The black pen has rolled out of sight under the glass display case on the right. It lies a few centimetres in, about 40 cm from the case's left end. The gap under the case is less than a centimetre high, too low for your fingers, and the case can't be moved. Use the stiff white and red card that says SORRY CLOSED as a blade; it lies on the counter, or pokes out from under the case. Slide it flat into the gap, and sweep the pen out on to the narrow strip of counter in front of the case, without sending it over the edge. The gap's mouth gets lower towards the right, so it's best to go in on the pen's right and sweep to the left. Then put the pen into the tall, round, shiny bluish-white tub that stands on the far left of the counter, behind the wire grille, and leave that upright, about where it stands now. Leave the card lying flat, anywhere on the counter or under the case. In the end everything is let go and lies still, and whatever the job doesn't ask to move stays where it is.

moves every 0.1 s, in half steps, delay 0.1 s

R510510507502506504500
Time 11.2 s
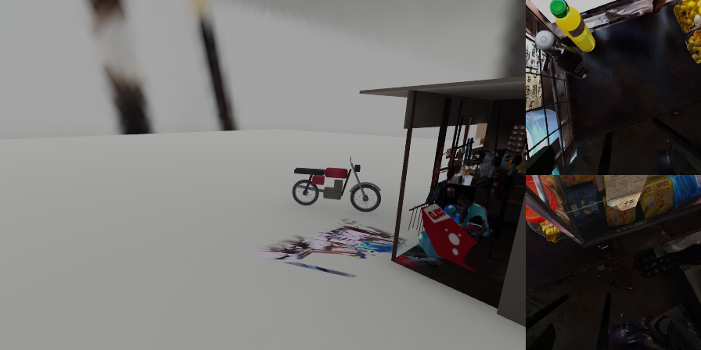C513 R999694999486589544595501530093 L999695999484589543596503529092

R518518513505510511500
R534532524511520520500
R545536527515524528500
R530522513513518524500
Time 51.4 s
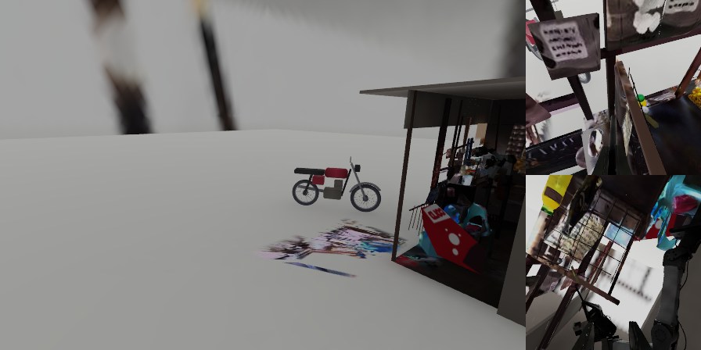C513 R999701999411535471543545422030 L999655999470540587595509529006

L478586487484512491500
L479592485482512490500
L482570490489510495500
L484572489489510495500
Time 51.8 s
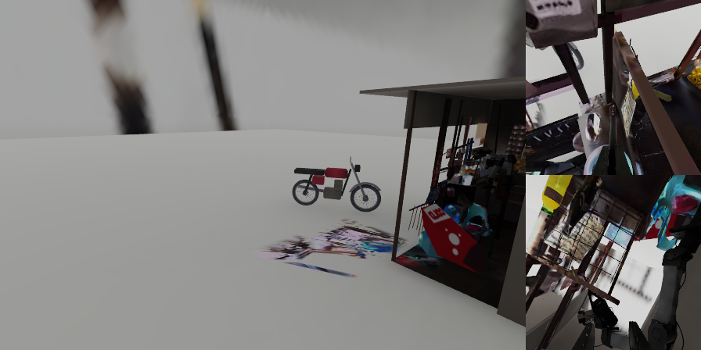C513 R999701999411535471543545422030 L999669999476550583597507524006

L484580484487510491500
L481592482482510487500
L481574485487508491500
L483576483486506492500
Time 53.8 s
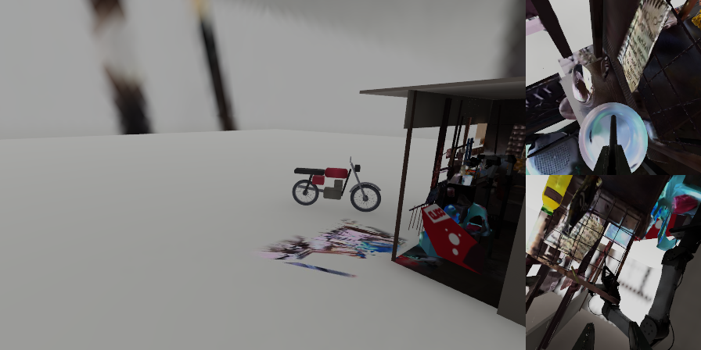C513 R999701999411535471543545422030 L999700999492570571599499511006

L498514499502498494500
L498512499
L500506500
hold
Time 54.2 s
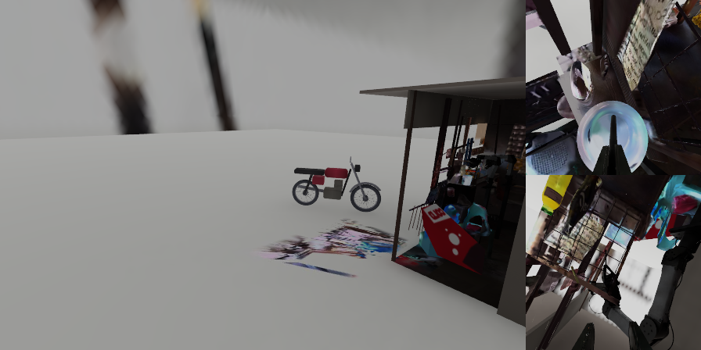C513 R999701999411535471543545422030 L999702999493570571599497512006

hold
hold
L501516506497504498500
L501536508492508497500
L505562513485514494500
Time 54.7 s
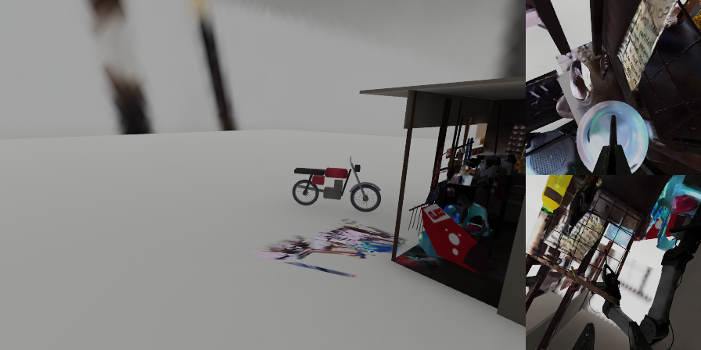C513 R999701999411535471543545422030 L999703999494570571599497512006

L507580517477518494500
L510576514476518496500
L509578511475518494500
L509582511473518496500
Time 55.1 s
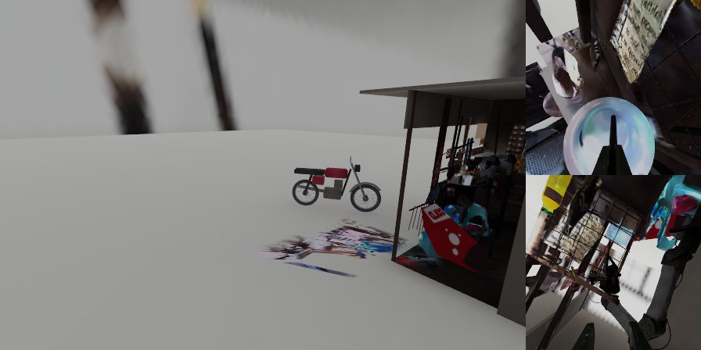C513 R999701999411535471543545422030 L999713999501575566600493506006

L508576510475518497500
L508576506475516497500
L505576506478516499500
L508570503483512500500
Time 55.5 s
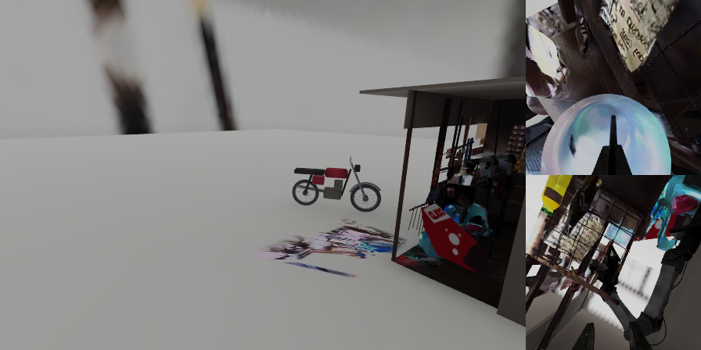C513 R999701999411535471543545422030 L999727999509581557600490498006

L508562499486508500500
L507542497492506501500
L504532498494506501500
L504520501494506501500
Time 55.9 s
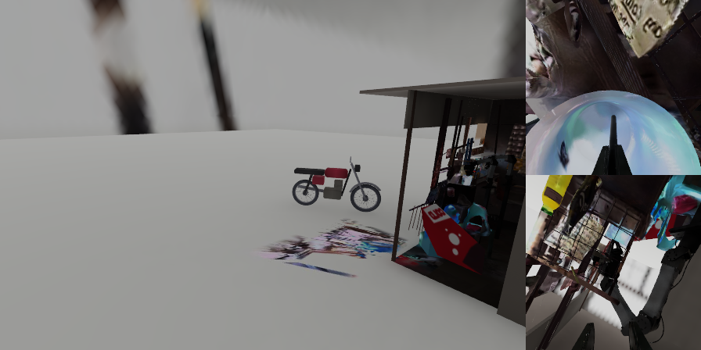C513 R999701999411535471543545422030 L999736999511584553599489496006

L504512501494504501500
L503506500496504502500
L503504500496504502500
L503504500496504502514
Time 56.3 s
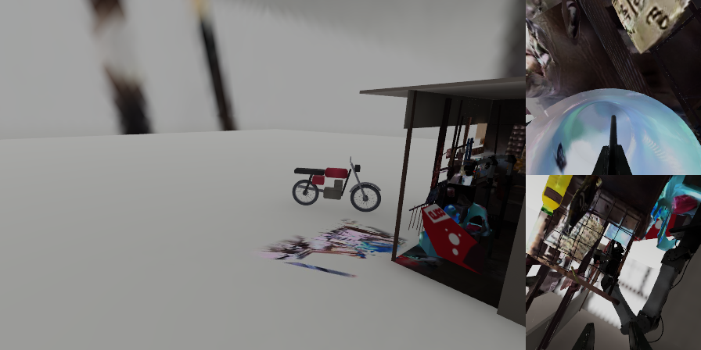C513 R999701999411535471543545422030 L999738999512584553599489495006

L503504500496504502511
L503502502496504502506
L502502501
hold
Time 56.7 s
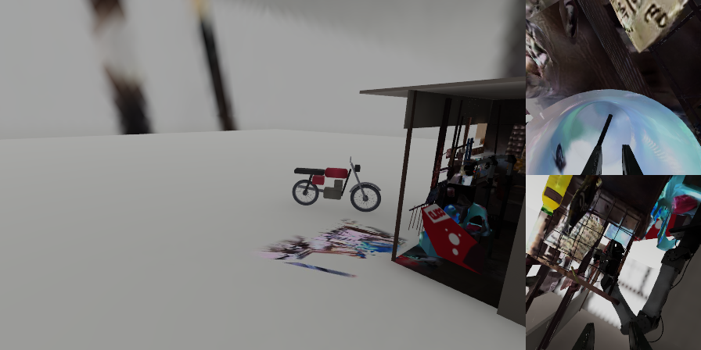C513 R999701999411535471543545422030 L999738999512585552599489494018

hold
hold
hold
L500484500
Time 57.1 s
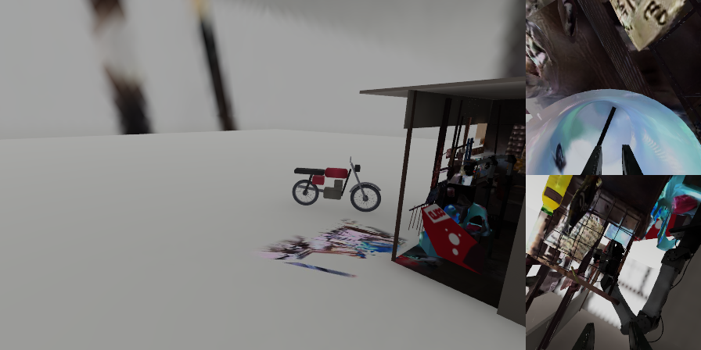C513 R999701999411535471543545422030 L999738999512585551599490494018

L500472500
L497440500503498502500
L487408501507496507500
L482382495518488513500
L481370489527480517500
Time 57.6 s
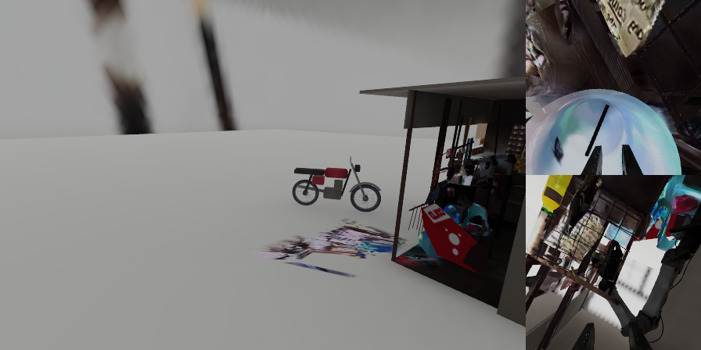C513 R999701999411535471543545422030 L999731999514585551599487494018

L481358482536474518500
L484352481541472519500
L489372488537476516500
L493394493532480513500
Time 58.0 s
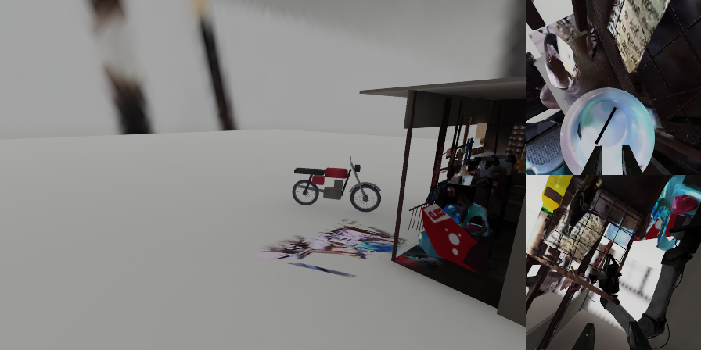C513 R999701999411535471543545422030 L999715999503579561600493504018

L498428499523488509500
L499452502515492506500
L500464503509494504500
L500468500508494503500
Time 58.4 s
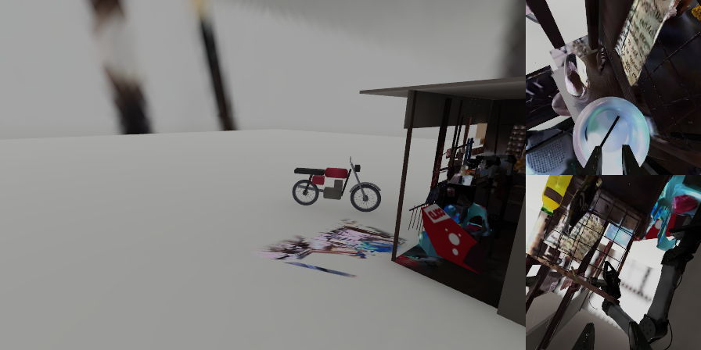C513 R999701999411535471543545422030 L999706999496572569599495510018

L500468500508496503500
L500470500507496505500
L499476502507496505500
L500486500
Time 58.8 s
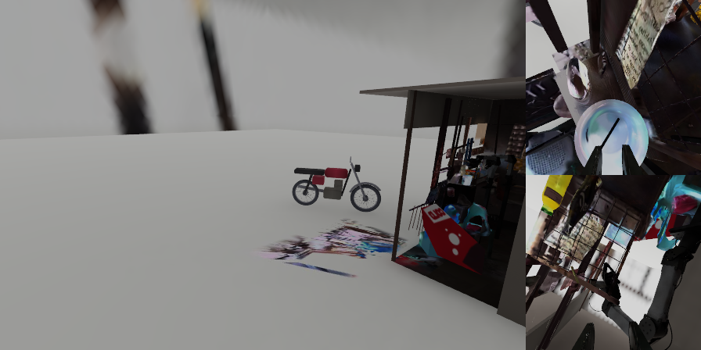C513 R999701999411535471543545422030 L999704999495571570599496511018

L500492500
hold
hold
hold
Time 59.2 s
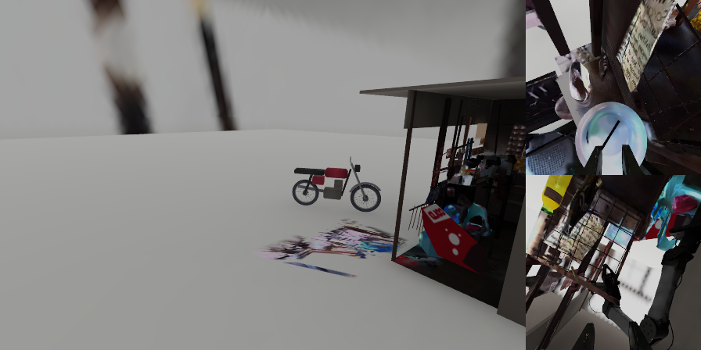C513 R999701999411535471543545422030 L999702999494570571599496512018

hold
hold
hold
hold
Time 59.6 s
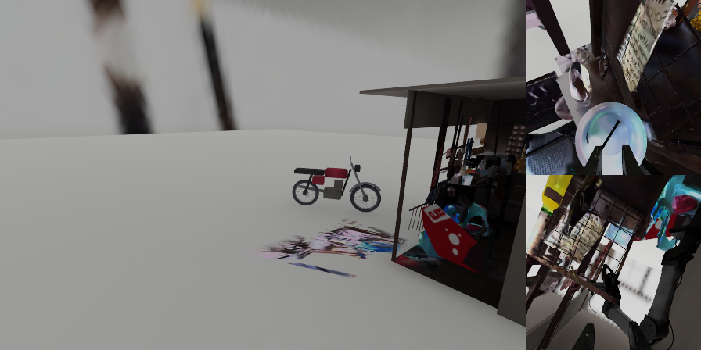C513 R999701999411535471543545422030 L999702999494570571599496512018

hold
hold
hold
hold
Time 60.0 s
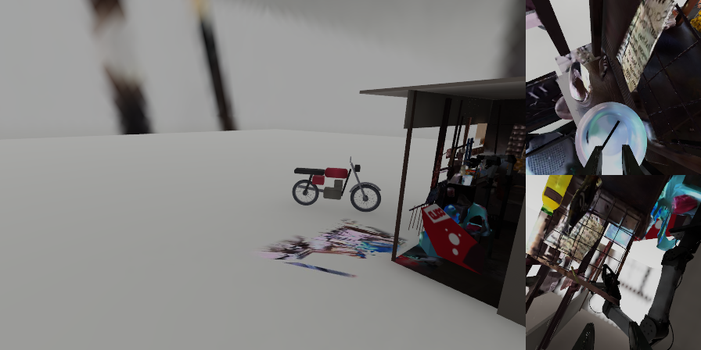C513 R999701999411535471543545422030 L999702999494570571599496512018

hold
hold
hold
hold
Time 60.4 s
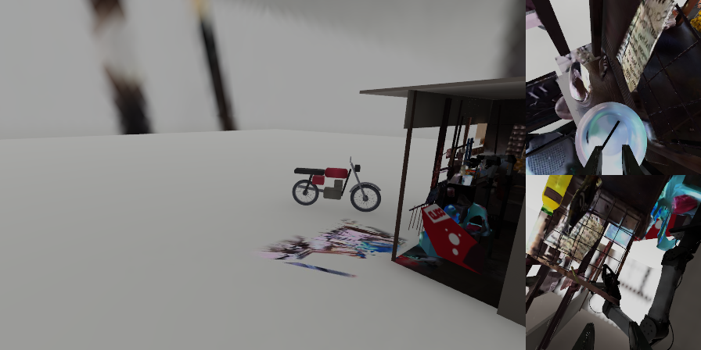C513 R999701999411535471543545422030 L999702999494570571599496512018

done
